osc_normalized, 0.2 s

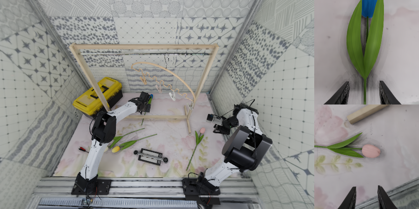R 299 -445 109, 14 27 -95, 90 -44 1, 34. L 535 31 30, 53 -12 -84, -21 -98 1, 48. Camera -40 -58 794, 63 0 -78, 0 -100 0

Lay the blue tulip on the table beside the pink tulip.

[0.000, 0.000, 0.000, 0.000, 0.000, 0.000, 0.25, 0.000, 0.001, -0.002, 0.004, 0.009, 0.001, 0.05]
